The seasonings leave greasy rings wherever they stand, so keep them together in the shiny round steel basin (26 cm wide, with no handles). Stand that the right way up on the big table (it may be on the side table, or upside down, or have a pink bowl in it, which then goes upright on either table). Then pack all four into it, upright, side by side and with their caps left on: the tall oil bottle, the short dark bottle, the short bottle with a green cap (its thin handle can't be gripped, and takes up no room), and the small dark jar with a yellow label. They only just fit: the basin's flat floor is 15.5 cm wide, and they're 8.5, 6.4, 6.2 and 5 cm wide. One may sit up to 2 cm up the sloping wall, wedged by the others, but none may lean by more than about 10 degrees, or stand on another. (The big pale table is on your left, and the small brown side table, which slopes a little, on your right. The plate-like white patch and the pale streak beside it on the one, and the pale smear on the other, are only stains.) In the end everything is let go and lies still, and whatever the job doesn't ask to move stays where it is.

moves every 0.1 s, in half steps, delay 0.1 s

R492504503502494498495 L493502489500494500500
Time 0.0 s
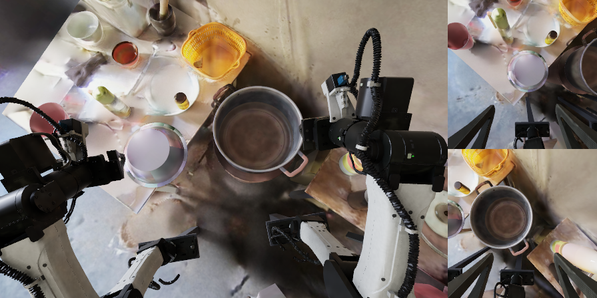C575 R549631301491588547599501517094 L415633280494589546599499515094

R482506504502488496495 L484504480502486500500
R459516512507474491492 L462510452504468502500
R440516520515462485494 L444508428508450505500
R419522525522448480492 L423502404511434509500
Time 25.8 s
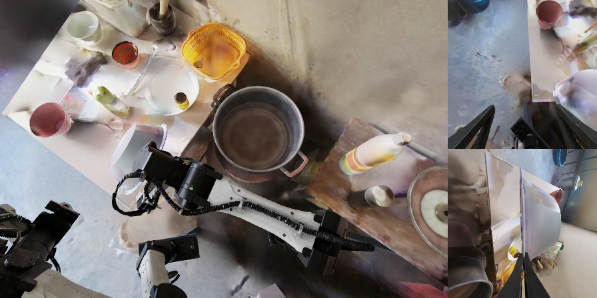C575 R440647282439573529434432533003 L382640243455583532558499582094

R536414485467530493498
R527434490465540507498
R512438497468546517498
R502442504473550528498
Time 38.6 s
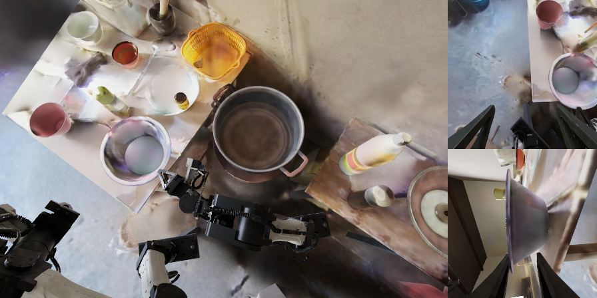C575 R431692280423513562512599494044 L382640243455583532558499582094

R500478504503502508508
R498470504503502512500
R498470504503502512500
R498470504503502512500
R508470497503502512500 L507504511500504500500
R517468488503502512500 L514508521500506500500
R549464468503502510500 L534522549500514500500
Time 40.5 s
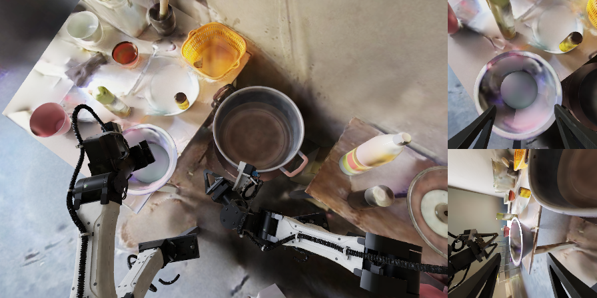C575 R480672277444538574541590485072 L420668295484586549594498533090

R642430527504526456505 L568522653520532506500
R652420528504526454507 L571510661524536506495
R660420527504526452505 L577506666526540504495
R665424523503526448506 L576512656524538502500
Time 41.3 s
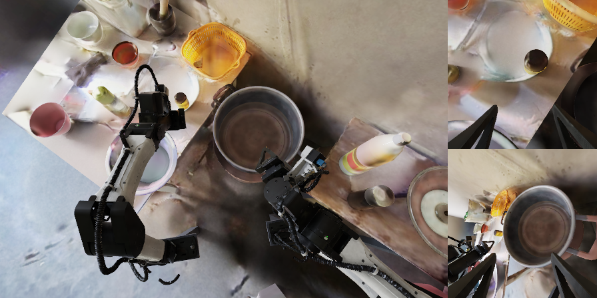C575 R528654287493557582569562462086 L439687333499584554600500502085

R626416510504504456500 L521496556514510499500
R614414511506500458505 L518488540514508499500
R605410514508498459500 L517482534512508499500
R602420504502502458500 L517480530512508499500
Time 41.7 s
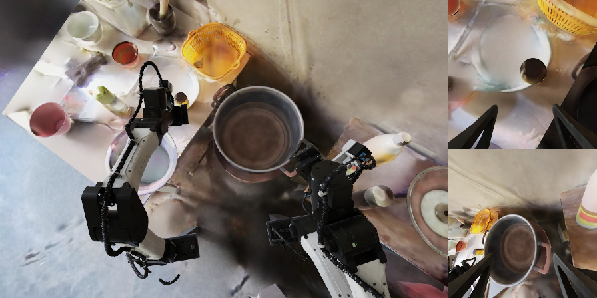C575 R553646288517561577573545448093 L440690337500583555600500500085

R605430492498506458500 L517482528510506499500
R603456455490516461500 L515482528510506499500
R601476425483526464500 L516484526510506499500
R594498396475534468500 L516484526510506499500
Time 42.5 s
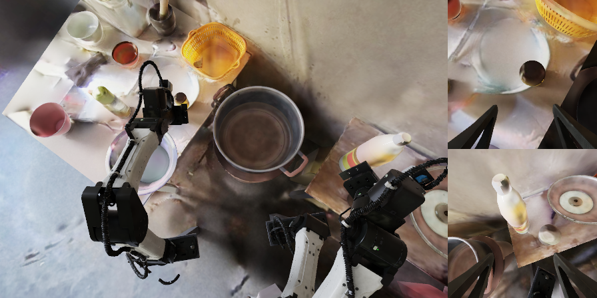C575 R587650265556573539552505415093 L441689338501583556600500499085

R565536448482520474500 L516486524508506501500
R547510486496504474500 L516486524508506501500
R541488508507498471500 L514486523508506501500
R537466515513498469500 L514486523508506499500
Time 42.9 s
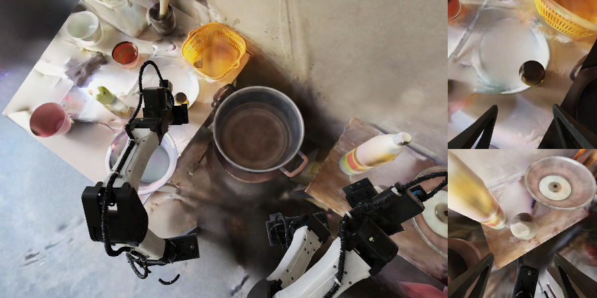C575 R593662254559578520542491410093 L441689338501583556600500499085

R533458517515498471500 L514486523508506499500
R529456517515500471500 L514486523508506499500
R527458515515500473500 L514486523508504501500
R527458515514500475500 L512486523508504501500
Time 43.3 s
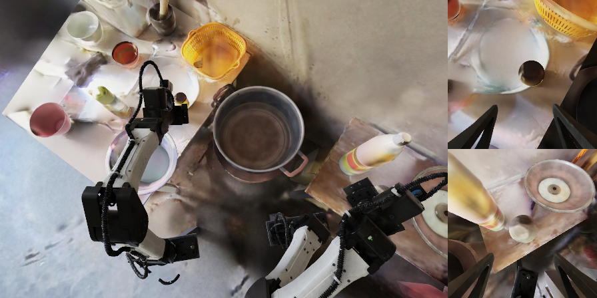C575 R594663255560577520543490410093 L441689338501583556600500499085

R527460513514502475500 L512486521508504501500
R525460512514500475500 L510488517506504501500
R525460512514500475500 L508490517506504501500
R525460512514500475500 L508490517506504501500
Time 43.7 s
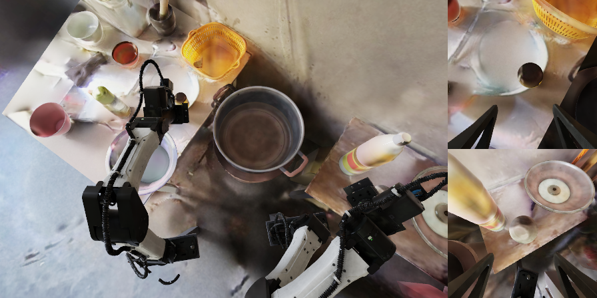C575 R594662255561577520543490410093 L441689339501582557600500498085

R523460512514500475500 L508490517506504501500
R523460512514500475500 L508490517506504501500
R523460512514502477500 L508490517506502499500
R523462512514502477500 L508490517506502499500
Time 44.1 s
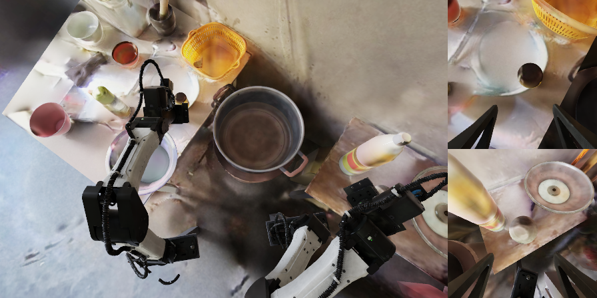C575 R594662255561577521543490410093 L441689339501582557600500498085

R523462512514502477500 L508490517506502499500
R523462512514502477500 L508490517506502499500
R523462512514502477500 L508490517506502499500
R523462512514502477500 L509492513
R525462512514502477500 L507494509
R523462512514502477500 L506498505
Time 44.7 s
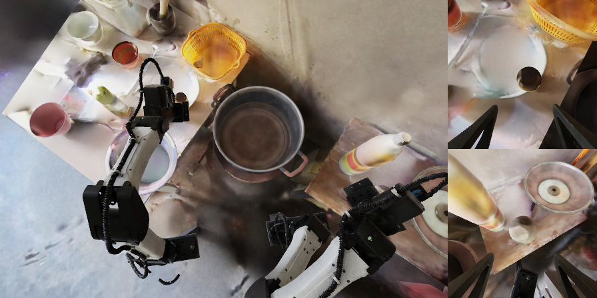C575 R594662255561576521543490410093 L442688341502581559600499497085

R523464512514502479500
R521468510512502481500
R521468510512502481500
R521468510512500481500
R521468510512500481500
R519470510512500481500
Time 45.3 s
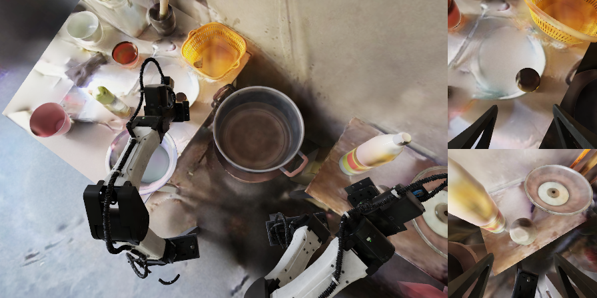C575 R595661255562575522543490410093 L442688341502581559600499497085

R519470512512500481500
R519470514512500483500
R519470514512500483500
R519470514512500483500
R519470512512500483500
R519470512512500483500 L500504504
R519470514512500483500 L501510508
R519470514512500483500 L502522518
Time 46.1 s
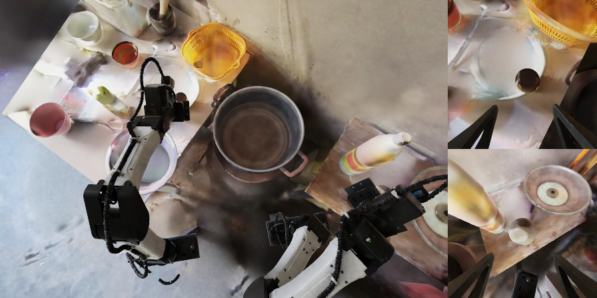C575 R595661255563575521543490410093 L443688342502580559600499497085

R519470514512500483500 L504534526
R519470512512500483500 L505542535
R519470512512500483500 L505542537
R517472512510500483500 L505534535
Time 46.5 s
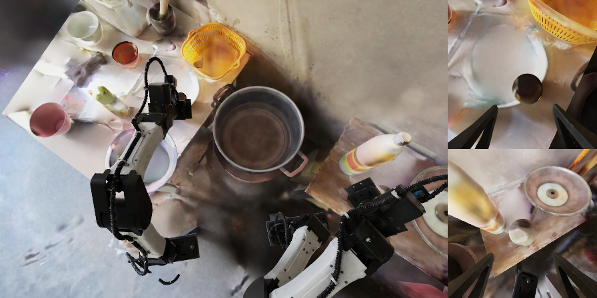C575 R595661255563574522542490410093 L443694346503581558600499496085

R515474511509500485500 L504518524
R515476509507500485500 L502512520
R515476507507500487500 L500510516
R515476507507502487500 L500514516
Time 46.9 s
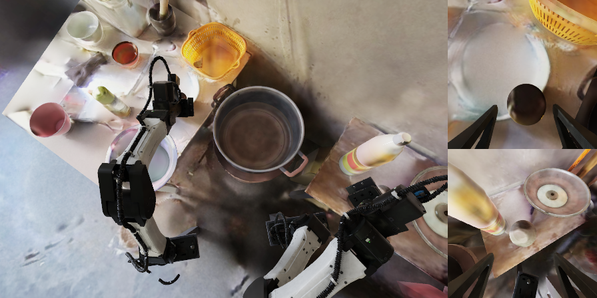C575 R595660255564573523542491410093 L444698350503581559600499496085

R515476507507502487500 L501518512
R515476507507500487500 L501518512
R515476507507500487500 L499510508
R515476507507500487500 L499510508
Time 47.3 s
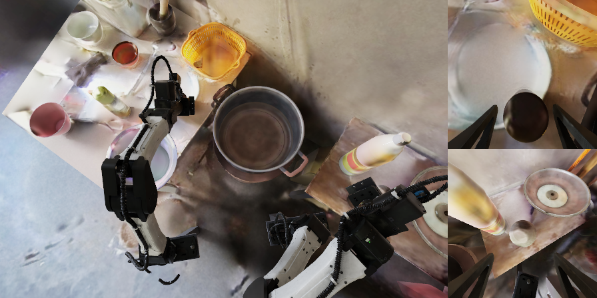C575 R595660255564573523542491410093 L444700352503581559600499496085

R513476509507500487500 L499510508
R513476509507500487500 L499510508
R513476509507500487500 L498510504
R515476507507502487500 L498506502
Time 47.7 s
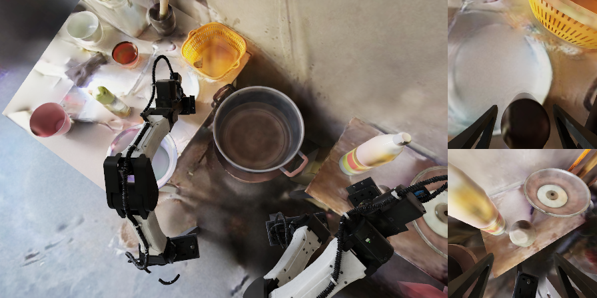C575 R595660255564573523542491410093 L445702353503580559600499496085

R515476507507502487500
R515476507507502487500
R515476507507502487500 L496504498
R515476507507502487500 L496504498
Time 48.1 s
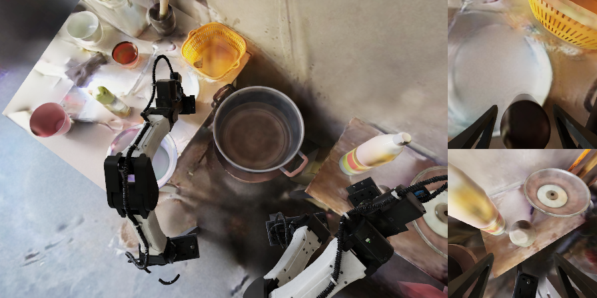C575 R596660255564573523542490410093 L445702354503580560600499496085

R513478507507500487500 L496504498
R510484505507500491500 L496504498
R506490503505500494500 L496504498
R502496500 L496504498
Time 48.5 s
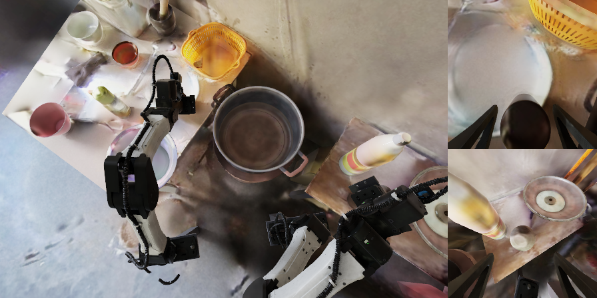C575 R597658256568569524542491409093 L445702354503580560600499496085

R502498502 L498504498
R502500500 L496504498
L496504498
L496504498
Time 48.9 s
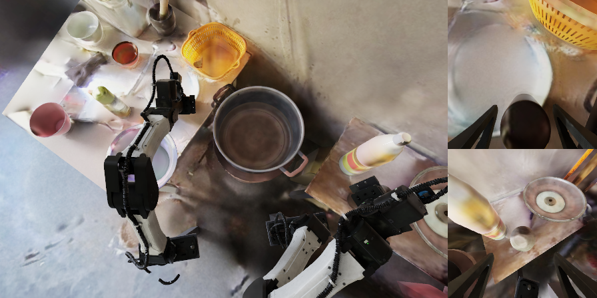C575 R597658256568569525542491409093 L445702354503580560600499496085

L498504498
L498504498
L496504498
L496504498498500502460
L498504498498500502460
L498502498500500502460
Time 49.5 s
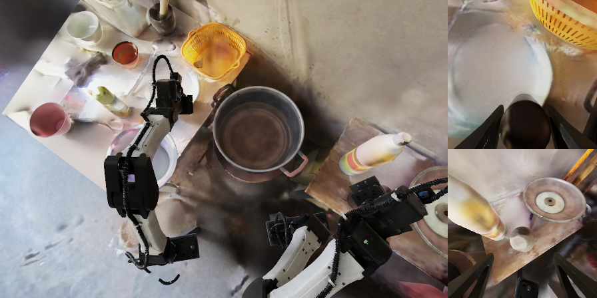C575 R597658256569569525541491409093 L445702354503580559600499496058

L498502498500500502460
L496502498500500502460
L496502498500500502460
L497488494498500502490
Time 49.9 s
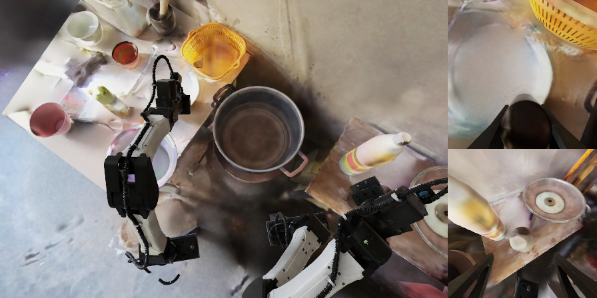C575 R598658256569568525542491409093 L445702354503580559600499496049

L497472490
L492440483
L486406477498498502490
L468386453496492502490
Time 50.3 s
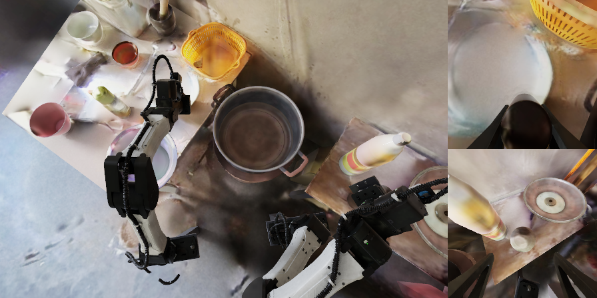C575 R597658256568569525542491410093 L445702353503581558600499496049

L450368435498488502490
L441368424502484502490
L434392413500482502490
L435428401494482501490
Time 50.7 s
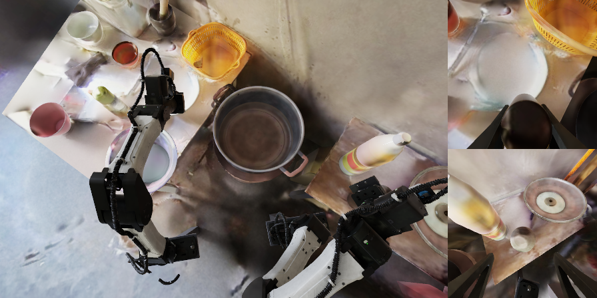C575 R597658257568569525542491410093 L441686348502581559600498500049

L454462417490488503490
L452452407492486503490
L447428397494486503490
L441420384496482504490
